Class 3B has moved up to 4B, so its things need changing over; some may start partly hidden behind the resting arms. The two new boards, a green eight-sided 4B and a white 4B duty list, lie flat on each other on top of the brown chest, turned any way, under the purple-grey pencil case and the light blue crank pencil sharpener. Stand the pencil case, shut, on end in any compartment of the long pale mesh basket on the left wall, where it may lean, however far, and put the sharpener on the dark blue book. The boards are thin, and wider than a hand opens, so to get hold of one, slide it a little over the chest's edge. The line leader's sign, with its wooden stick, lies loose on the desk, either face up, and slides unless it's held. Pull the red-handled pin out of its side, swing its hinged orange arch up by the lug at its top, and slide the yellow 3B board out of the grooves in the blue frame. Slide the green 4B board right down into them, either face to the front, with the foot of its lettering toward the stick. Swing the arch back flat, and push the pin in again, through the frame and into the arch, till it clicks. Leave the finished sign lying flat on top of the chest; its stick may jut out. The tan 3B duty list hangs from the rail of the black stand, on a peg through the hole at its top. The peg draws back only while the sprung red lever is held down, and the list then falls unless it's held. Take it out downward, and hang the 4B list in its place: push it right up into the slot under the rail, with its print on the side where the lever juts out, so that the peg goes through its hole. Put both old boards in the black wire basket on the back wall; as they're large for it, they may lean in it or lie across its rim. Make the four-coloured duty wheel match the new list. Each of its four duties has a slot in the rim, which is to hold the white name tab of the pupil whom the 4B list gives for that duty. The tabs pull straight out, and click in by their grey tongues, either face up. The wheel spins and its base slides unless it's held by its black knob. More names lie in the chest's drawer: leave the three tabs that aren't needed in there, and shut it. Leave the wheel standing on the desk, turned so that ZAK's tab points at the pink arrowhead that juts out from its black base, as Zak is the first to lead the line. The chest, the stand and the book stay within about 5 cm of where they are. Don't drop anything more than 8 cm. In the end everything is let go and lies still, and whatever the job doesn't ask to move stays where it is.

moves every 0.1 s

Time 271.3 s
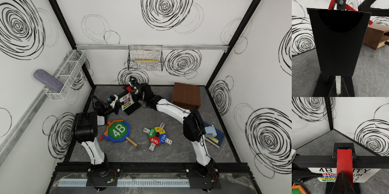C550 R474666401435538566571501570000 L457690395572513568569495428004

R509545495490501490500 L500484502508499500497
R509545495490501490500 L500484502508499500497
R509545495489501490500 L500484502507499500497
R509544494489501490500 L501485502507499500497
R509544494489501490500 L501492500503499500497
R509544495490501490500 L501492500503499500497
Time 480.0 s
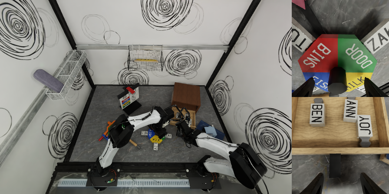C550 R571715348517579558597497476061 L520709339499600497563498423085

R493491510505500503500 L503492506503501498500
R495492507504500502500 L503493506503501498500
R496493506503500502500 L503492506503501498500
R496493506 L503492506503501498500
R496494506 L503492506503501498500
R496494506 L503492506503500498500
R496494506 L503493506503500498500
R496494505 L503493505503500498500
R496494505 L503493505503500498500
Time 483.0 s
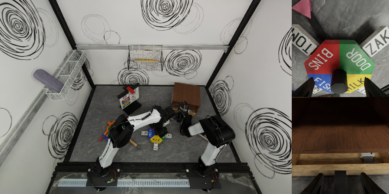C550 R579715386523547586597499475061 L521707341500600500562500422085

R502487522507498500500
R501488522507498500500
R501489522507498500500
R500489522506497501500
R499490518506497501500
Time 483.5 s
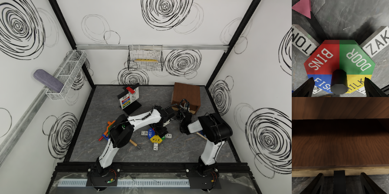C550 R580715391524544587597499474061 L521708341500600500562500422085

R498490513505497501500
R497490511505497501500
R498490511505497501500
R495493497502497501500
R492495484499497502500
R492501463486498502500
R494507446474499501500
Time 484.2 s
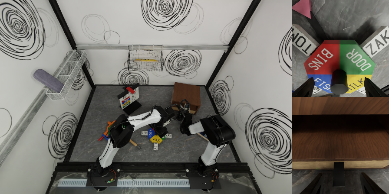C550 R579713387522548585597499476061 L521708341500600500562500422085

R491485456471499505500
R491469467470499509500
R492477479477499508500
R495495481482498505500
R499521477483498501500
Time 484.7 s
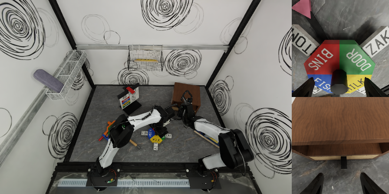C550 R576699381518564575597502475061 L521708341500600500562500422085

R500525480486498500500
R498515489492498501500
R497510493495498502500
R497509495496498502500
R497508496496498502500
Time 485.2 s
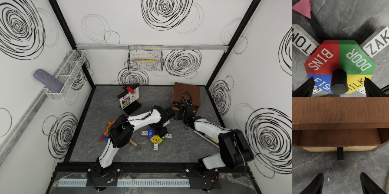C550 R576702378519569570597499475061 L521708341500600500562500422085

R497507496497498502500
R497507496497498502500
R497507497497498502500
R497507497497498502500
R497507497497498502500
R496507497497498502500
R496507497497498502500
R497506497498498501500
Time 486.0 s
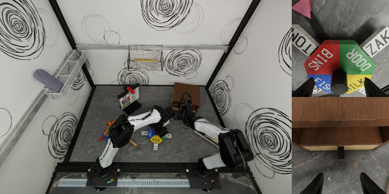C550 R576703378518570570597500475061 L521708341500600500562500422085

R498505497
R498505497
R499505497
R499505497
R499505497
R498505497
R498505497
R498505497
R499505498
R499505498 L500500500500500500494
R499504498 L500500500500500500494
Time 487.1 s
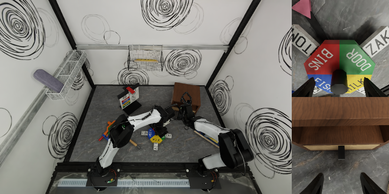C550 R576703378517570569597500476061 L521708341500600500562500422082

R499504498 L500500500500500500488
R499504498 L500500500500500500488
R499504498 L500500500500500500488
R499504498 L500500500500500500488
R499504498 L500500500500500500488
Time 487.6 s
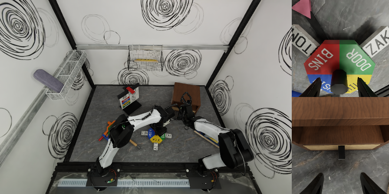C550 R576703378517570569597500476061 L521708341500600500562500422060

R499504498 L500500500500500500488
R499503498 L500500500500500500488
R500502499 L500500500500500500488
L500500500500500500488
L500500500500499500488
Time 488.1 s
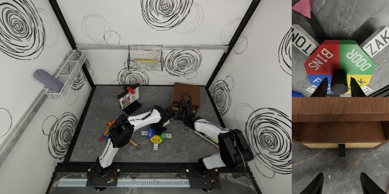C550 R576704377516571569597500476061 L521708341500600500562500422038

L500500500500500500488
L500500500500500500488
L500500500500500500488
L500500500500500500488
L500500500500500500488
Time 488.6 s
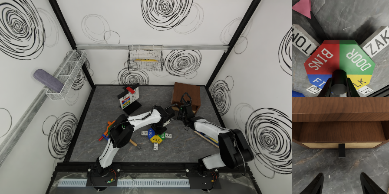C550 R576704377516571569597500476061 L521708341500600500562500422026

L500500500500500500494
L500500500500499500494
L500500500500500500494
L500500500500500500504
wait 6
L501501500500489500500
L501503501499478500500
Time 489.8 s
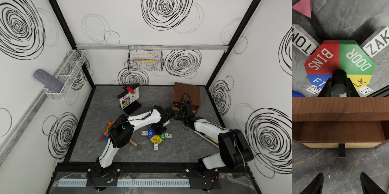C550 R576704377516571569597500477061 L521708341500600500565500424026

L501503501499465500500
L501503501499455499500
L501503500499451499500
L501503499499450499500
L501503499499450499500
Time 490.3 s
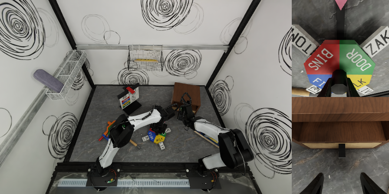C550 R575704377516571569597500477061 L521708341500600500593500464026

L501503499499450499500
L500503500499450500500
L500503499499451500500
L500503500499455500500
L500503500499460500500
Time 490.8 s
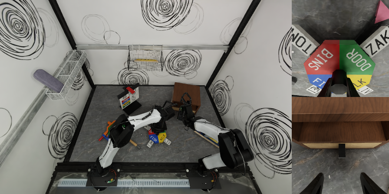C550 R575704377516571569597500477061 L522708341500600500598500518026

L500503500499472500500
L500503500499482500500
L500503500499490500500
L500503499499494500500
L501503499499496500500
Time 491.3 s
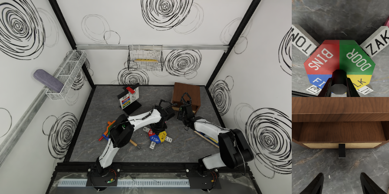C550 R575704377516571569597500477061 L522708341500600500594500535026

L501503499500497500500
L501503499
L501503499
L500503500
L500503500
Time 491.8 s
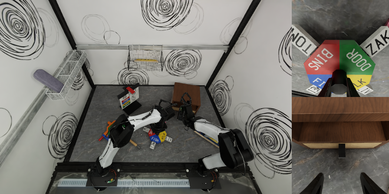C550 R575704377516571569597500477061 L522708341500600500593500536026

L500503500
L500503500
L500503500
L500503500
L500503500
